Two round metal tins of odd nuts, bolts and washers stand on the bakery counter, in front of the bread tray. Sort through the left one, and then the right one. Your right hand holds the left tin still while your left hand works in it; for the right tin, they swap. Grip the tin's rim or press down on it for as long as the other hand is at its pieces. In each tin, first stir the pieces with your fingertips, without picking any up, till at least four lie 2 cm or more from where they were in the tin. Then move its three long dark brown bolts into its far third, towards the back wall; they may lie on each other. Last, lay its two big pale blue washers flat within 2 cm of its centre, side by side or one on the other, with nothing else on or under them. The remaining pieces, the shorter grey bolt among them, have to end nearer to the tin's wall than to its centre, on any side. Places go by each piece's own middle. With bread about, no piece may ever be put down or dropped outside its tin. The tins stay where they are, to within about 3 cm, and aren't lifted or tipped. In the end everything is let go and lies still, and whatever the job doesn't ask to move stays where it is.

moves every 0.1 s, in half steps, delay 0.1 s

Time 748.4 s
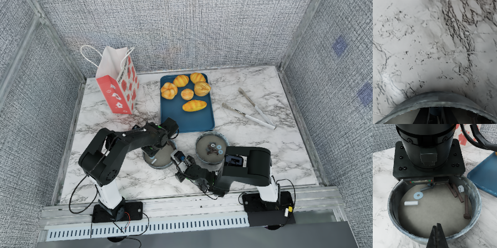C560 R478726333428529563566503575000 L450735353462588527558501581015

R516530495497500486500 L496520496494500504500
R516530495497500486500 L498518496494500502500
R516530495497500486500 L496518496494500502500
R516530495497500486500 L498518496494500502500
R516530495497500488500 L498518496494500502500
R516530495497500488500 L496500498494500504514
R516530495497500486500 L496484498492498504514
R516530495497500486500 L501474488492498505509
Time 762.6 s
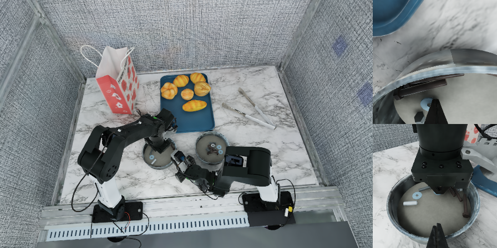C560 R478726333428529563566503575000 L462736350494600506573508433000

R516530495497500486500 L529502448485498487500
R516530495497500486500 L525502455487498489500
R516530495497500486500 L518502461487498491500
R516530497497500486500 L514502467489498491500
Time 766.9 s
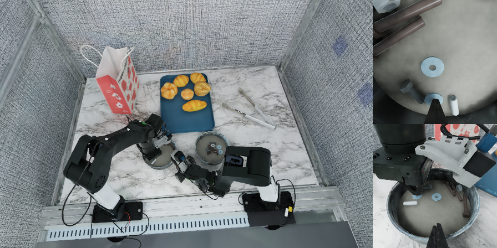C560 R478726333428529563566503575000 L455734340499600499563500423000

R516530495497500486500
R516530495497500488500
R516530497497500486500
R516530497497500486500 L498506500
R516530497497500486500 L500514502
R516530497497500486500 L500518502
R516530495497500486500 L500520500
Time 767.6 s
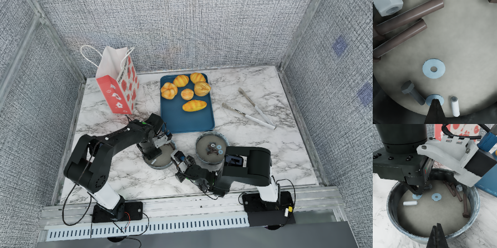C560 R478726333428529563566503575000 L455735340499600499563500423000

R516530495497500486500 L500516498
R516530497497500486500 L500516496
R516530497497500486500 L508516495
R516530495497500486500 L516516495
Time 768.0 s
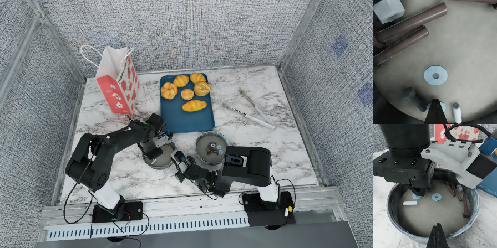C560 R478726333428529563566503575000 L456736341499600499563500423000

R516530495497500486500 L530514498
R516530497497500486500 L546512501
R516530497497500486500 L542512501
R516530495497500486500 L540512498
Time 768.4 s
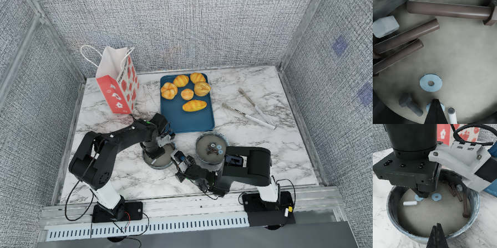C560 R478726333428529563566503575000 L459736342498600499563501422000

R516530497497500486500 L532510496
R516530495497500486500 L530508498
R516530495497500486500 L530510496
R516530497497500488500 L524510495
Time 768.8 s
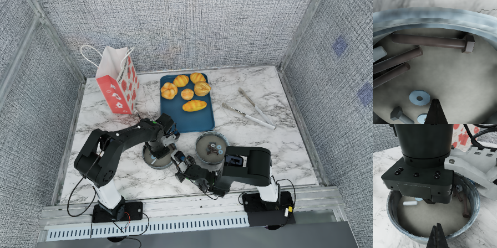C560 R478726333428529563566503575000 L464736343498600500563501422000

R516530497497500486500 L524512495
R516530497497500486500 L524512495
R514530495497500488500 L526510496
R516530495497500486500 L526512496
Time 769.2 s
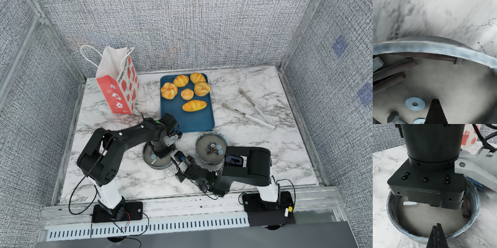C560 R478726333428529563566503575000 L467736343498600500564501423000

R516530495497500486500 L520512495
R516530495497500486500 L514514495
R516530497497500486500 L508514493
R516530495497500486500 L508512493
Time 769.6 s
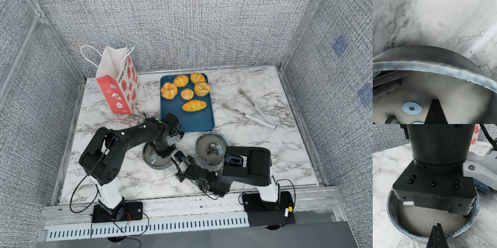C560 R478726333428529563566503575000 L468736343498600500564501423000

R516530495497500486500 L500500500500500500500
R516530497497500486500
R516530497497500486500
R516530497497500486500
R516530495497500486500
R516530495497500486500
R516530497497500486500
R516530497497500486500
R516530497497500486500
R516530497497500486500
R516530497497500486500
R516530495497500486500
R516530495497500486500 L500476496500496500500
R516530497497500486500 L498452492500492500500
R516530495497500486500 L490444493500466498500
R516530497497500486500 L481442491502442498500
R516530497497500486500 L470452494504414494535
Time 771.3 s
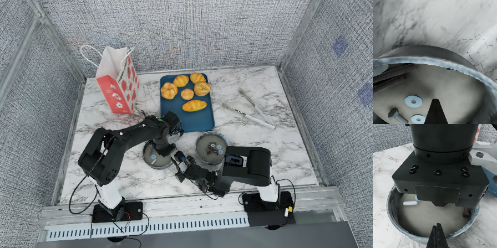C560 R478726333428529563566503575000 L469733344499600500569500428000

R516530497497500488500 L464460500506396492535
R516530497497500488500 L454472499506382492522
R516530495497500486500 L450484493504378492500
R514530495497500486500 L451496489502376494500
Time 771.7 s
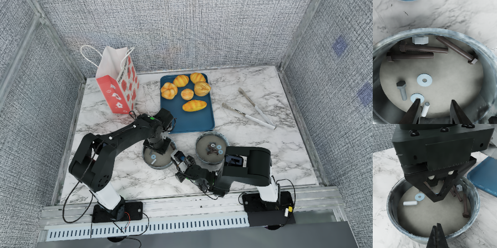C560 R478726333428529563566503575000 L464728344502600502595499468034

R516530497497500486500 L452504493502378494500
R516530495497500486500 L466514496502418498500
R516530495497500486500 L478522499502458500500
R516530497497500486500 L488522497502484502500
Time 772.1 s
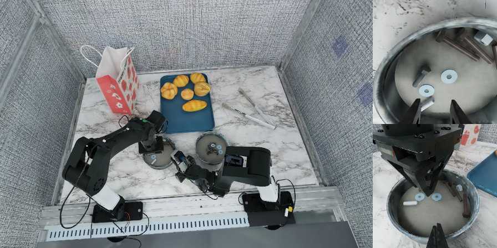C560 R478726333428529563566503575000 L458730343503600503598497519034

R516530497497500486500 L488524495500494502500
R516530495497500486500 L488520493
R516530495497500486500 L486514493
R516530497497500486500 L488508493
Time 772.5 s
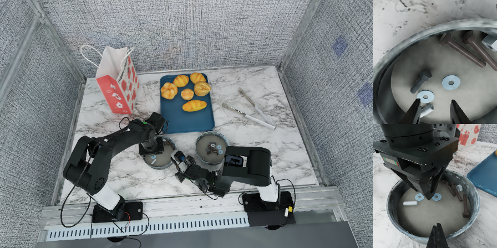C560 R478726333428529563566503575000 L459733343504600503598496520034

R516530497497500486500 L486506493
R516530497497500486500 L487506491
R516530495497500486500 L487506491
R516530495497500486500 L486504493
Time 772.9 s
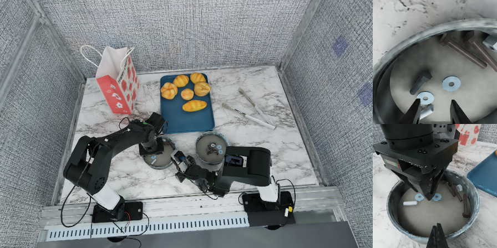C560 R478726333428529563566503575000 L458733342504600503598496520034

R516530497497500486500 L490500497
R516530497497500486500 L492498500
R516530495497500486500 L496496502
R516530495497500486500 L496496502
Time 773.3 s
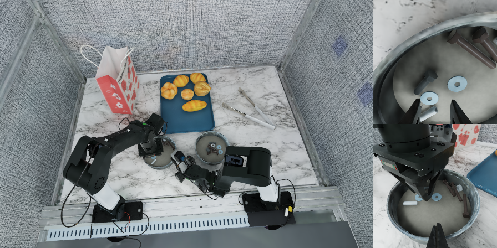C560 R478726333428529563566503575000 L457734342503600502598497521034

R516530497497500486500 L498496500
R516530497497500488500
R516530497497500486500
R516530497497500486500
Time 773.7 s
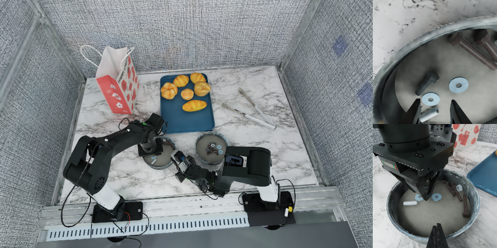C560 R478726333428529563566503575000 L457734342502600503598498522034

R516530495497500486500 L502496502
R516530495497500486500
R516530497497500486500
R516530495497500486500
R516530497497500486500
R516530497497500486500 L500506498498500502500
R516530495497500486500 L498514496496500504500
R516530495497500486500 L496520494494500504500
R516530497497500486500 L495526492490500505500
R516530497497500488500 L493532488488500507500
R516530495497500486500 L493536484486502507500
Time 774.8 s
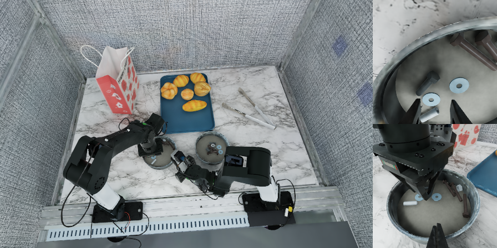C560 R478726333428529563566503575000 L457735342501600501598499522034

R516530495497500486500 L495526488490502505479
R516530497497500486500 L496520492492500504479
R516530495497500486500 L498516494494502504489
R516530495497500486500 L498516494494502504494
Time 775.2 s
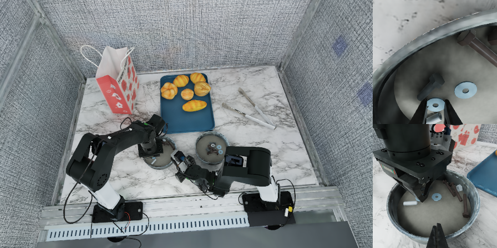C560 R478726333428529563566503575000 L456736341500600499598500522021

R514530497497500488500 L502488496496500502494
R516530497497500486500 L504458496498500500494
R516530497497500486500 L517456511498500500504
R516530497497500488500 L530458528
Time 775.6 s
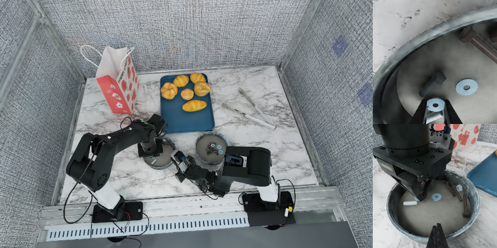C560 R478726333428529563566503575000 L456733341499600498597501522021

R516530495497500486500 L540480539
R514530495497500486500 L542504537498500500500
R516530497497500486500 L527522520
R516530495497500486500 L515526509498500502500
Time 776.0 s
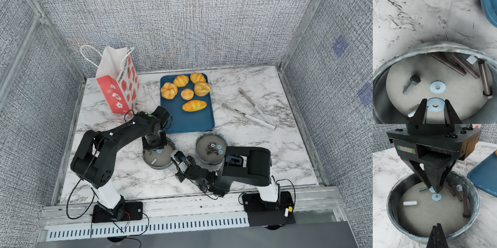C560 R478726333428529563566503575000 L462731348500600500598500522021

R516530497497500486500 L504520504
R516530497497500486500 L500518504
R516530497497500486500 L498518500
R516530495497500486500 L498516498
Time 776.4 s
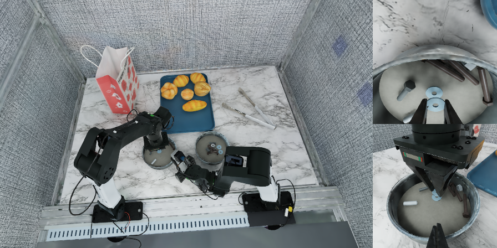C560 R478726333428529563566503575000 L462732348500600500598500522021

R514530495497500486500 L500512498
R516530497497500488500 L498512498
R516530497497500486500 L498510498
R516530495497500486500 L498508498
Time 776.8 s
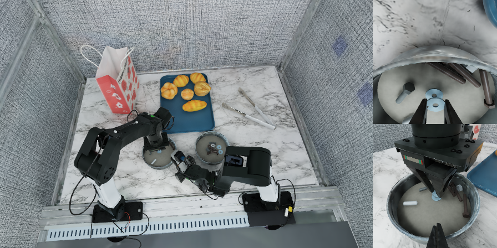C560 R478726333428529563566503575000 L462733348500600500598500522021

R514530495497500486500 L500504498
R516530497497500486500
R516530497497500486500
R516530495497500486500
R516530497497500486500 L496506498496500502500
R516530497497500486500 L496514496494500504500
R516530497497500486500 L496514496494500502514
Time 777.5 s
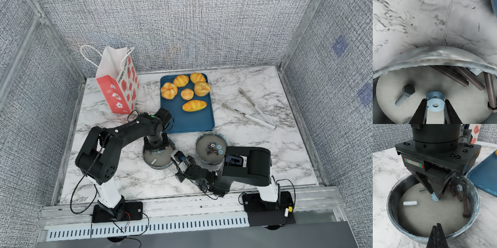C560 R478726333428529563566503575000 L462735348499600498598501522021

R516530495497500486500 L500508498496500502508
R516530495497500486500 L502474498502500498500
R516530497497500486500 L506446494504502494500
R516530497497500486500 L507426488504500494500
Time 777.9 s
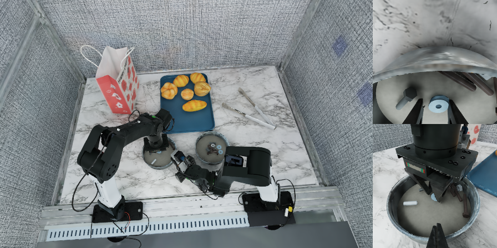C560 R478726333428529563566503575000 L461736347497600497597503522029

R516530497497500486500 L507408482502498496500
R516530495497500486500 L515420477504498494500
R516530497497500488500 L520442469502500496500
R516530497497500486500 L514464471
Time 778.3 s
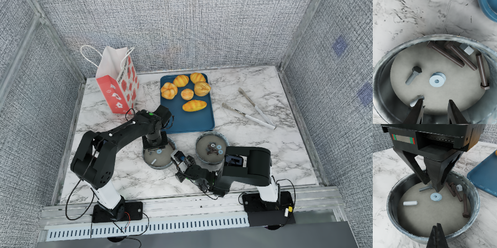C560 R478726333428529563566503575000 L462726345499600500598501522029

R516530497497500486500 L507478480
R516530495497500486500 L503482490
R516530497497500486500 L502482494
R516530497497500486500 L502482494
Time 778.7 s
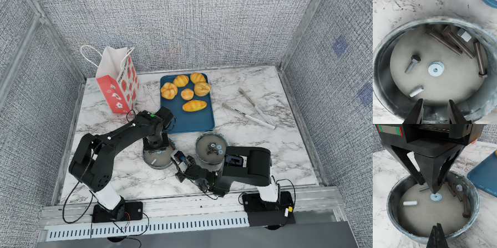C560 R478726333428529563566503575000 L463725343498600499598502521029

R516530495497500486500 L504482494
R516530495497500486500 L504484496
R516530497497500486500 L504488498
R516530497497500488500 L504494498
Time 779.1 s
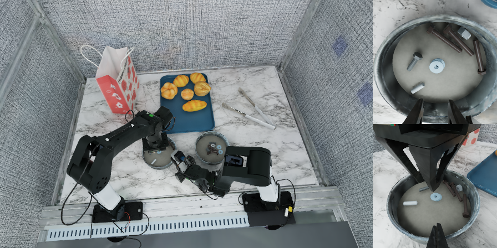C560 R478726333428529563566503575000 L463723342499600499598501522029

R516530497497500486500 L504498500
R516530495497500486500 L504498502
R514530495497500486500 L504498502
R516530497497500486500 L504498504
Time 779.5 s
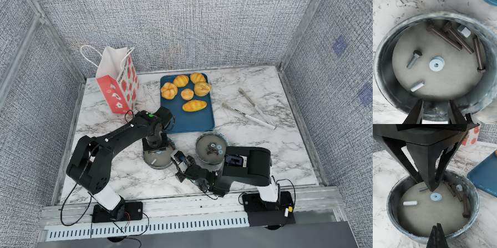C560 R478726333428529563566503575000 L463723342499600499597501522029

R516530497497500486500 L504498504
R516530497497500486500 L502498504
R514530495497500488500
R516530497497500486500
R516530497497500486500
R527516492495500482500 L502500506502502500471
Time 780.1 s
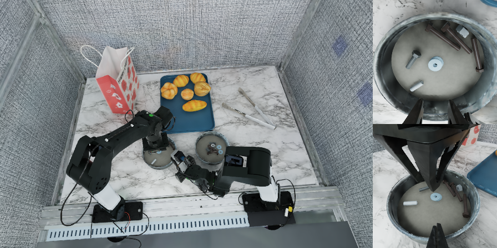C560 R478726333428529563566503575000 L464723342499600499598501522029

R537502486493498478500 L502500508504502498471
R555478491493498478500 L499502516516510501490
R560452500495500486500 L497504522528518506500
R561410522500506504500 L503502520544530507500
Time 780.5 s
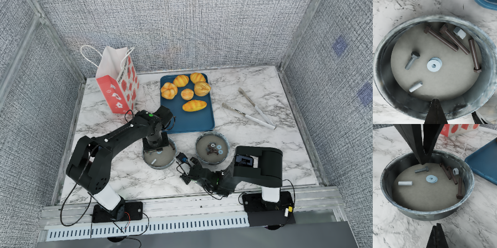C560 R486730331433544560564495576000 L464722343500600502598500521000

R564386540501512518500 L509500521552538509500
R581404549493520512500 L531494516562546506500
R593428550484524503500 L549486517570552504500
R601462546469528488500 L570480510574558499500
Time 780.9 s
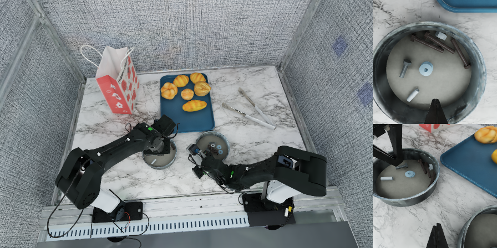C560 R501721336439549562570496571000 L468722342502597524600498500000

R608492543457532477500 L584474507576558495500
R596508534444536469500 L596474508577556487500
R584508529438540468500 L604474504577556483500
R561498518434542470500 L610474507576548475500
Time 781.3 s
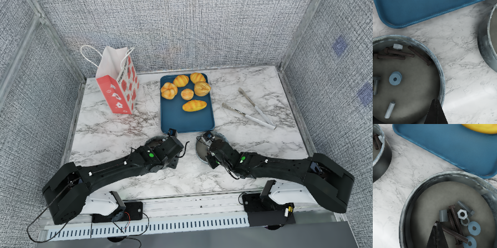C560 R520725343464575556582497557000 L480720337518584551594500466000

R547496511432544472500 L616468507574542468500
R524480501433542476500 L621458513571530460500
R506468496437542480500 L621456517567520458500
R494458498445538487500 L611458523559508456500
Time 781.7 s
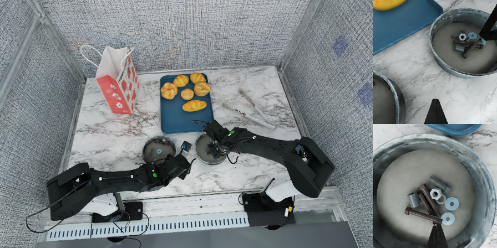C560 R529728344494597525592496538000 L497721333542564565582504443000

R490456499450534491500 L598456528551500453500
R481458517470526500500 L568468528536498462500
R470460536487518509500 L545480525526498472500
R470464536503510512500 L525476520517498477500
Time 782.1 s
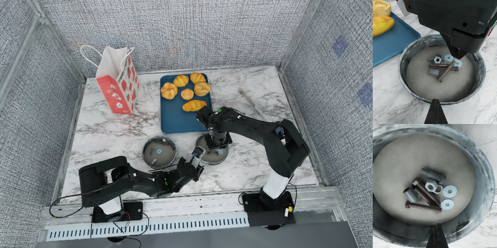C560 R529725344506600497597495525000 L511722334553545572580504440000

R472468534511506515500 L513476515513496483500
R476472531513504513500 L507478512511496489500
R474472534515504513500 L501486510508496493500
R474474536517504515500 L500490508506496494500
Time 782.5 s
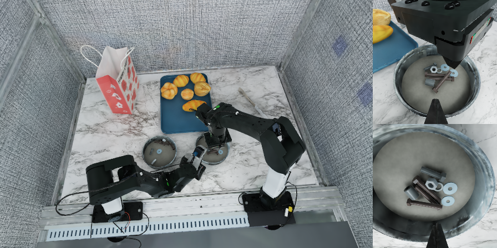C560 R529724344507599492597495523000 L513720335555539574580501440000

R471474540519504515500 L500494508506496496500
R476476537519502513500 L500496506506498496500
R478480529515502511500 L498500504
R485482519511500509500 L498498502
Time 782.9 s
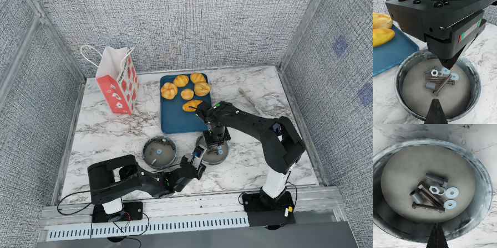C560 R526723347503600496598498521000 L514719336555536575580501440000

R491486511508500506500
R496492504 L494504500
R500496502 L494506500
L496506500
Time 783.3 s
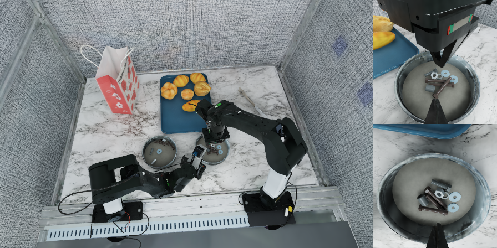C560 R525721349500600500598500521000 L513718336556534576580501441000

R502502498
R502502498
hold
R502502498
R502502498
hold
hold
R502502498
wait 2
R502502498
hold
L510504497
L520506497500500496500
L516516499
L514518501
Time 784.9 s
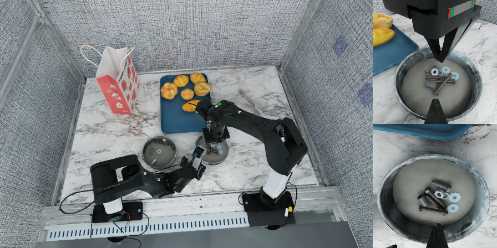C560 R525721349500600500598500521000 L513721336555537575580502440000

R497506490504470502500 L512510503502498492500
R493508482508438504500 L510508503505498490500
R498520470510404505500 L510508503502498492500
R496526468510380505500 L508512502502498492500
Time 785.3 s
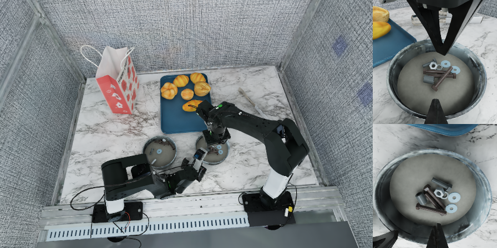C560 R526722347500600500594500535000 L514725336556536575580502440000

R494542466508366502500 L500524504
R492554465506360500500 L496534504498498502500
R493558476504404500500 L492534502498498506500
R493556490504450502500 L492536500495500512500
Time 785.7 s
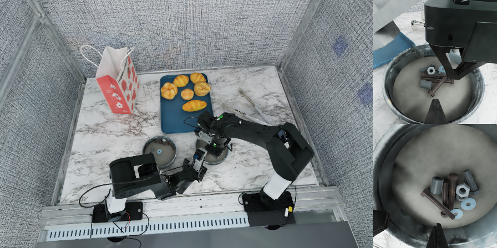C560 R528729340500600499558501581000 L516725337557531576580498440000

R492546502504480502500 L490536497495500514500
R492542504502492502500 L490536495493500514500
R496536504500496500500 L490536495493500514500
R502530502498500498500 L490536495493500514500
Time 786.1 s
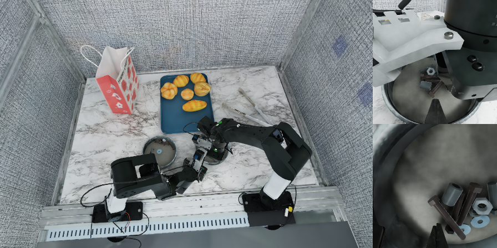C560 R528735339499600500547500588000 L516725337557530576580498440000

R502522502 L490536495493500514500
R502518498 L490534495495500514500
R502514498 L490534495495500514500
R502514498 L490534497495500514500
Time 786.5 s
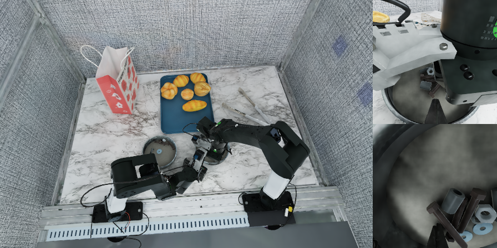C560 R528736339499600500547500588000 L516725337557530576580498440000

R502514498 L490534497493500514500
R502512498 L490534497493500514500
R502512498 L490536495493500514500
R504512496 L490534495493500514500
R504500498498498498500 L490534495493500514500
R504488500498496496500 L490536495493500514500
R503492520498494498500 L490534495493500514500
R502494540498494498500 L490536495493500514500
